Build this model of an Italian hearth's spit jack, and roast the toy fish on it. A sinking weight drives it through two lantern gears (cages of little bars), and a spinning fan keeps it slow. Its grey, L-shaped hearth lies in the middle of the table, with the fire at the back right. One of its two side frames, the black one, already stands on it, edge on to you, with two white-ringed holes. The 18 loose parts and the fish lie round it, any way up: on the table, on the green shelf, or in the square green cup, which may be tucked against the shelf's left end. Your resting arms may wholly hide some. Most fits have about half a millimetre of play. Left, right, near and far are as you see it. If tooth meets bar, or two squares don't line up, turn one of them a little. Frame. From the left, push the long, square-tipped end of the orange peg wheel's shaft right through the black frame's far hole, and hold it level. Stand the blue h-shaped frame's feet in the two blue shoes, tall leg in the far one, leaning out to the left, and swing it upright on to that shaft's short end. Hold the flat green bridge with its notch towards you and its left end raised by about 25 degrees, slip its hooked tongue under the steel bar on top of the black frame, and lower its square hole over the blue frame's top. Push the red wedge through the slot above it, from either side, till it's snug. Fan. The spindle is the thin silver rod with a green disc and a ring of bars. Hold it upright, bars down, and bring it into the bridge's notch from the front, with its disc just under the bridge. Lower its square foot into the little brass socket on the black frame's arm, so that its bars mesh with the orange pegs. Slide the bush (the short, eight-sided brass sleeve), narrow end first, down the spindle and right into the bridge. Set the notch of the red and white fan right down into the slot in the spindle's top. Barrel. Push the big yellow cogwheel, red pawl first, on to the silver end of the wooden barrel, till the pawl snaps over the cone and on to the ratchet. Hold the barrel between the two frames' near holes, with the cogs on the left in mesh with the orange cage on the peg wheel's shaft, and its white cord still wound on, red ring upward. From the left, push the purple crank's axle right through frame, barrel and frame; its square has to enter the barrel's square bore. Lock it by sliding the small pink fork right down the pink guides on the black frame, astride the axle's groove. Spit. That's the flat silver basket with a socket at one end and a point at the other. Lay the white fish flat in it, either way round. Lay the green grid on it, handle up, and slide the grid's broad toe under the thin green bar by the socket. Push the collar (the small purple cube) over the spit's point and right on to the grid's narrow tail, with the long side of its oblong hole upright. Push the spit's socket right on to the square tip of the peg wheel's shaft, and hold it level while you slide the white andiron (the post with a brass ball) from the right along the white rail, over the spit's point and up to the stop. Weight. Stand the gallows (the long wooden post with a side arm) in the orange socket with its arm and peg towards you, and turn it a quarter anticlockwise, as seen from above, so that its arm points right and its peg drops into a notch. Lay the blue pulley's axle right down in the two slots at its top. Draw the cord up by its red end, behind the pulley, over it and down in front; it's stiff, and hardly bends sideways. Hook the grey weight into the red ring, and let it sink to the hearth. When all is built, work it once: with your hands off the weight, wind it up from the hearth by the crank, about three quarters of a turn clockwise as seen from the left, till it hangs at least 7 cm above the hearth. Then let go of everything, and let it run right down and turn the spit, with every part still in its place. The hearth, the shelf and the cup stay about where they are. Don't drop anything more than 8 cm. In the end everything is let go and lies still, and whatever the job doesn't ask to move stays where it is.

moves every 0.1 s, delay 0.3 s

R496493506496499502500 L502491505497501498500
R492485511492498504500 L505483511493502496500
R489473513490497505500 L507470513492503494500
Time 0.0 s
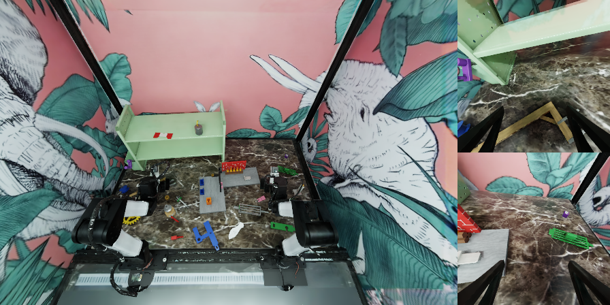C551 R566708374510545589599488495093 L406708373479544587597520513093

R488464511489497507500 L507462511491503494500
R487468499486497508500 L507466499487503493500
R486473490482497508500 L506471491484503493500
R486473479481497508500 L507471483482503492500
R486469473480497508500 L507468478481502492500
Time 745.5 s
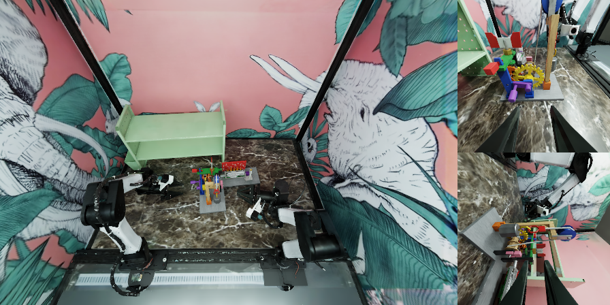C551 R514682338401505517497401510022 L448696349596525512512502401045

L495497499
L495498501
L495498502
L496498502
L497498501
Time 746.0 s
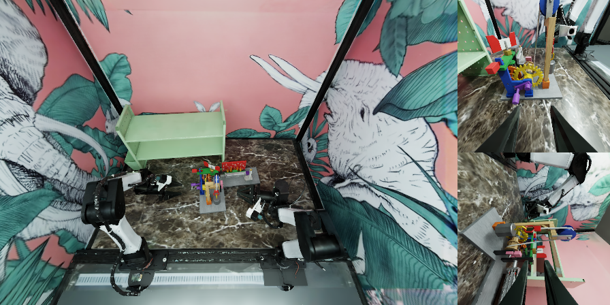C551 R514682338401505517497401510022 L446695348596525511511502401045

L498499501
hold
hold
hold
hold
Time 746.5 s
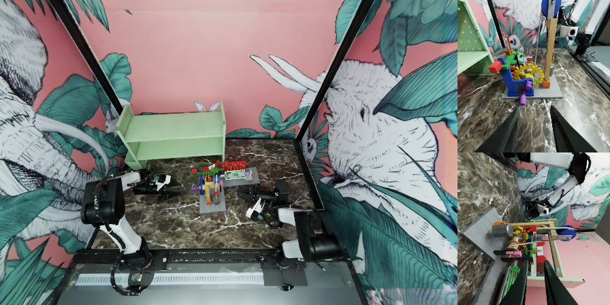C551 R514682338401505517497401510022 L445695348596524513513501401045

hold
hold
hold
hold
hold
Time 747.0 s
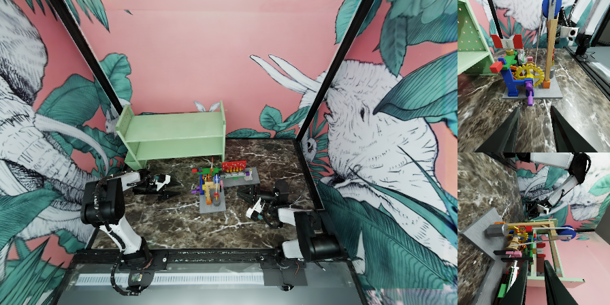C551 R514682338401505517497401510022 L445695348596524513513501401045

hold
hold
hold
hold
hold
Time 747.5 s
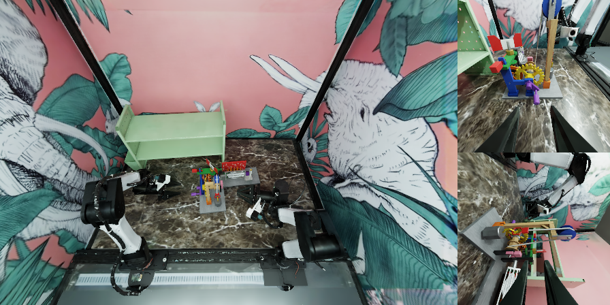C551 R514682338401505517497401510022 L445695348596524513513501401045

hold
hold
hold
hold
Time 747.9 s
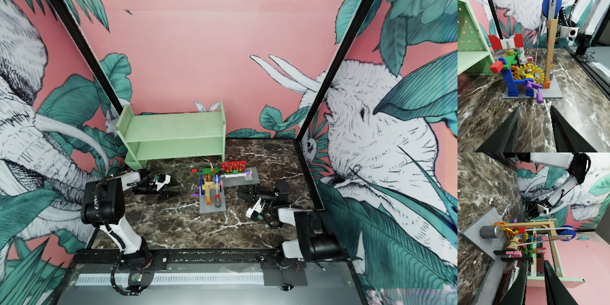C551 R514682338401505517497401510022 L445695348596524513513501401045

hold
hold
hold
hold
hold
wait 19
done
